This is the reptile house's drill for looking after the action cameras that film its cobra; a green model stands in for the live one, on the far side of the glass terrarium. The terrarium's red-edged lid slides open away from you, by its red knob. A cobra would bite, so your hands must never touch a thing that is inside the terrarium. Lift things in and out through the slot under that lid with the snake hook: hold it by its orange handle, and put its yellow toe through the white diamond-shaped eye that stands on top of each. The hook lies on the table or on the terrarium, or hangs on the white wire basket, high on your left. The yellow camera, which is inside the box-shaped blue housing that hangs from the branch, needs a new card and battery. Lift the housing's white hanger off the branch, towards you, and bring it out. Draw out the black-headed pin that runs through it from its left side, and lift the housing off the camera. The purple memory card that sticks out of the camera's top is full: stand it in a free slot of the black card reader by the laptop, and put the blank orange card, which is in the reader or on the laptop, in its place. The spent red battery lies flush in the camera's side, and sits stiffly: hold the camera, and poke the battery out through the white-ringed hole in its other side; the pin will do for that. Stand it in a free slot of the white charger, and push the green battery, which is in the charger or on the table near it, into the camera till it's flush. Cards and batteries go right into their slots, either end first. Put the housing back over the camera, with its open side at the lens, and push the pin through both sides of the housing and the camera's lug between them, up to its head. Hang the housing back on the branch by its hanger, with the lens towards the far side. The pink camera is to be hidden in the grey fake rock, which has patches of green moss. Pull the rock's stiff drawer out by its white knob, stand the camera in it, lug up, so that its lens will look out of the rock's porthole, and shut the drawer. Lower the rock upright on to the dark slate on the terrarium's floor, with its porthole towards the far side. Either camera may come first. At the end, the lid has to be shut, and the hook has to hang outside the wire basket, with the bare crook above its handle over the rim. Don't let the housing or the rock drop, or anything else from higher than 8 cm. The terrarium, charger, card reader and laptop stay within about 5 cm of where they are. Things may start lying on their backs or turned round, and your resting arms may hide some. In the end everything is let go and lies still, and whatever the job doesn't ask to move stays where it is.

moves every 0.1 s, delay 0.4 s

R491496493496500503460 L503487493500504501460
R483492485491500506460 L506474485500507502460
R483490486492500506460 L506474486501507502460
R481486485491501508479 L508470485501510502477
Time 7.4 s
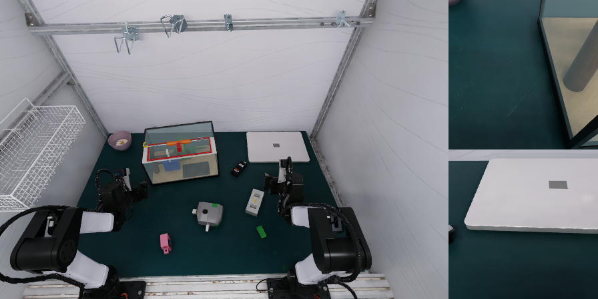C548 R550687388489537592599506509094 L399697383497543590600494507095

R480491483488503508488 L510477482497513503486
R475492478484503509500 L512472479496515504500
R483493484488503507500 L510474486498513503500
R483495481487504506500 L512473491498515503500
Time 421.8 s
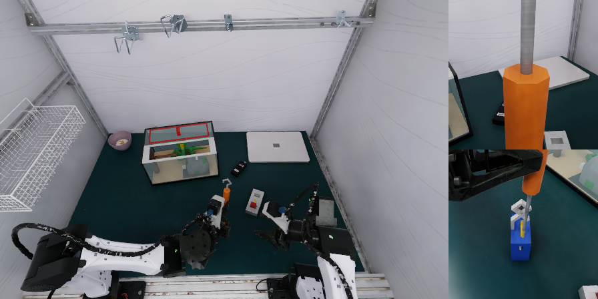C548 R521660321416542536539499592055 L497654338540503592591504460018

L503490496501501494490
L503490496501501494490
L503491497501501494490
L503491497501501494490
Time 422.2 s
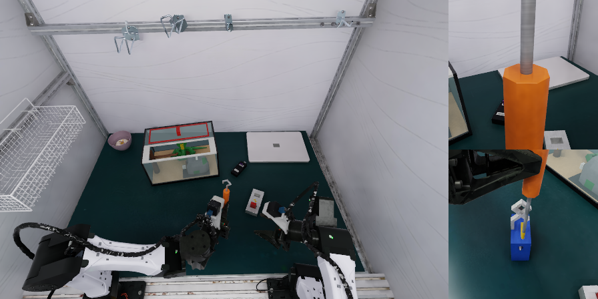C548 R521660321416542536539499592055 L497655338540503592592503460018

L502491496501501495490
L502491496501501495490
L502491496501501495490
L502491496501501495490
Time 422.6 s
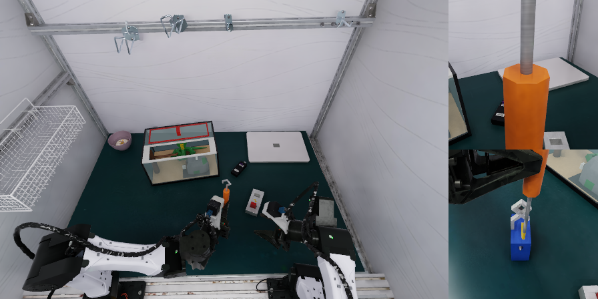C548 R521660321416542536539499592055 L497655338540503592592502460018

L502490496501501495490
L499489496501501494490
L496489497502501495490
L493489497502501495490
L492485497502501494490
L491481498503501493490
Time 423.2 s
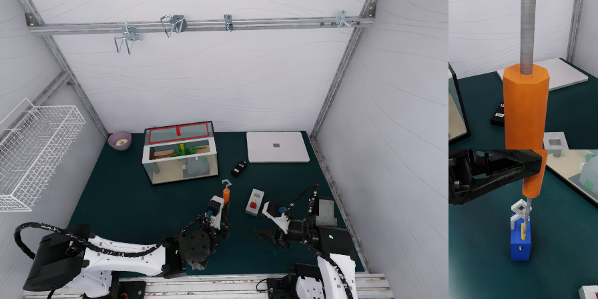C548 R521660321416542536539499592055 L497655338540502592592502460018

L490477498503501492490
L493479498502501492490
L496481497502501493490
L499483497502501493490
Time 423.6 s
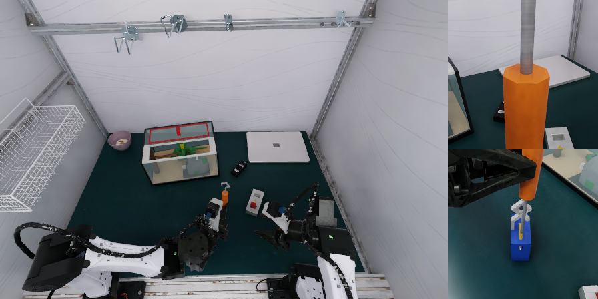C548 R521660321416542536539499592055 L496656337540502591591504460018

L499485498501501494490
L499485498501501494490
L499486498501501495490
L499486498501501495490
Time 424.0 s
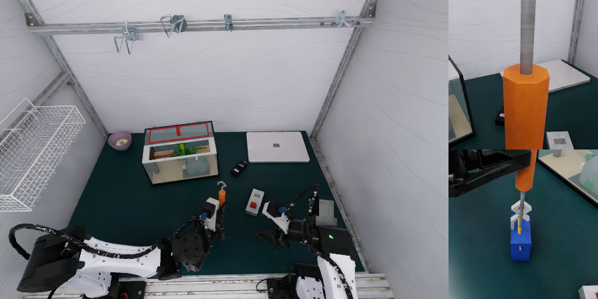C548 R521660321416542536539499592055 L494655337540500591591503460018

L499486498501501495490
L499486498501501494490
L499486498501501494490
L499487499501501495490
L499488499501501496490
L499489499501501496490
L499489498501501496490
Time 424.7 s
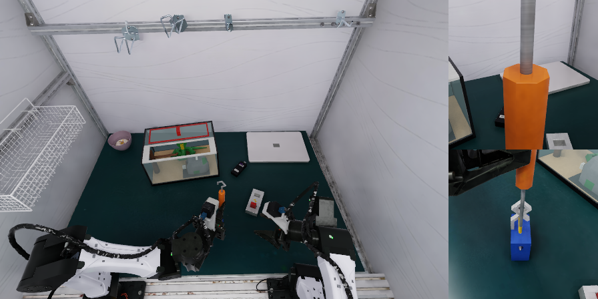C548 R521660321416542536539499592055 L494654337540500591591502460018

L499490498500501496490
L499490498500501496490
L499490499500501496490
L499491499500501496490
L500492499500501496490
L500492499500501496490
L500492498500501496490
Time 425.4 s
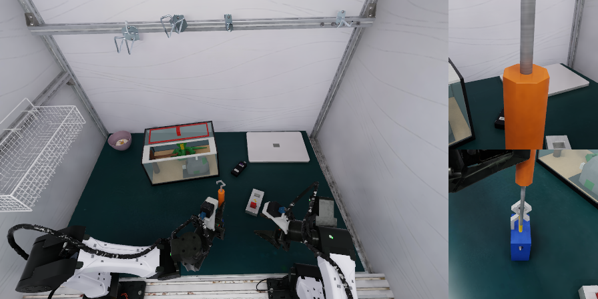C548 R521660321416542536539499592055 L494653337540499591591501460018

L500492498500501496490
L500492498500501496490
L500492499500501496490
L500492499500501496490
L500492499500501497490
L500492499500501497490
L500492499500501497490
L500493499500501497490
L500494499500501497490
L500495500
L500496500
L501496499
L501496499
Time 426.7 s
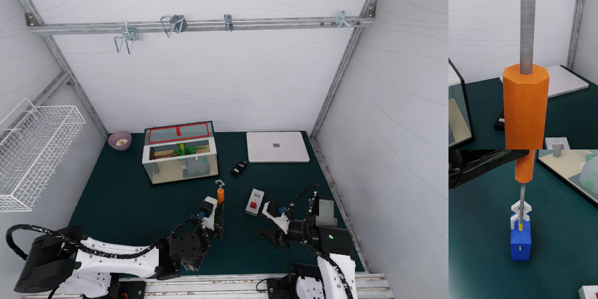C548 R521660321416542536539499592055 L494652337540498591591500460018

L501496499
L501496499
L501496499
L500496500
L500496500
L501496500
L501496499
L501496499
L501496500
L501496500
L501496500
L501496499
L501496500
L501496500
L501496500
L501496499
L501496499
L501496499
L501497499
L502497499
L502498499
L501498500
L501498500
L501498500
L501498500
L501498500
L501498500
L501498500
L501498500
hold
L497499501
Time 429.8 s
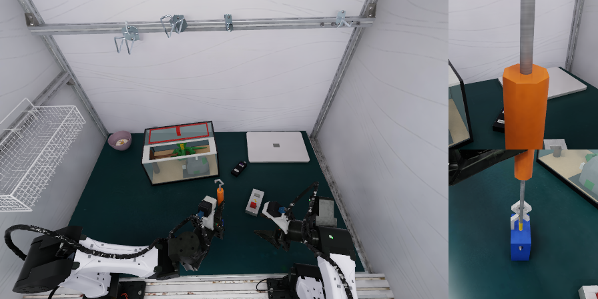C548 R521660321416542536539499592055 L494651337541498591591499459018

L494499503
L491499504
L488501506
L487503506
L489505506
L491505504
L492508504500500504490
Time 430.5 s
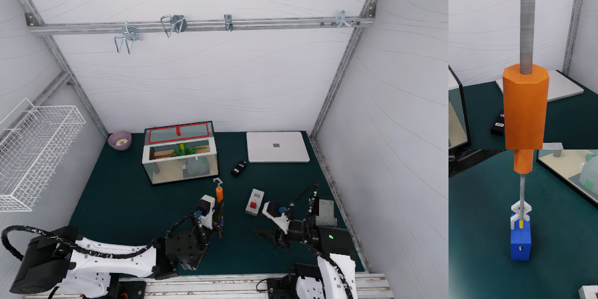C548 R521660321416542536539499592055 L493649337542497591591497458018

L490508505500499504490
L491508505500499504490
L493507504500499504490
L495508503500499504490
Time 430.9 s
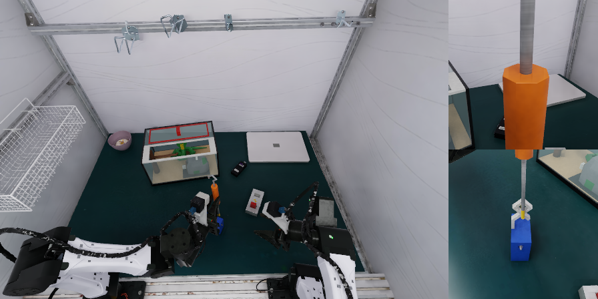C548 R521660321416542536539499592055 L490648338542496591591495458018

L496508502500499504490
L496508502500499504490
L495508502500499504490
L496508502500499504490
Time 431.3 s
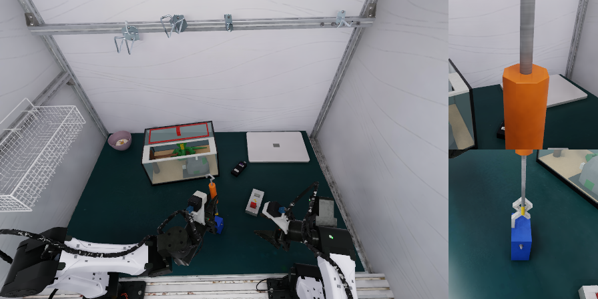C548 R521660321416542536539499592055 L488648339542495591591495458018

L495508502500499504490
L496508503500499504490
L496507503500499504490
L496508502500499504490
L496508502500499504490
L496508502500499504490
L496507502500499504490
L494505504500499504490
L492503506500499504490
L492503506500499504490
L494504504500499503490
L497505502
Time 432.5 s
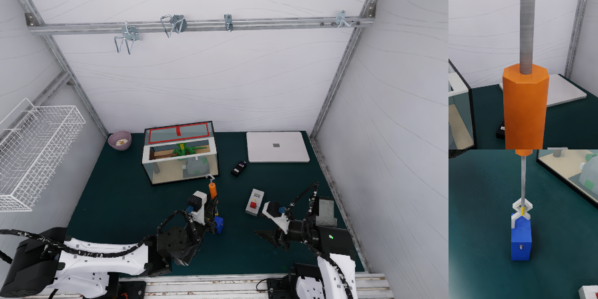C548 R521660321416542536539499592055 L488648339542495591590495458018

L498505501
L498505501
L498505501
L497505501
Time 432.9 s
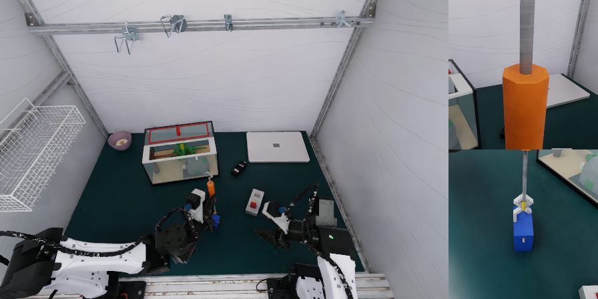C548 R521660321416542536539499592055 L487647340541496591591496458018

L497505501
L498504501
L498503501
L498503501
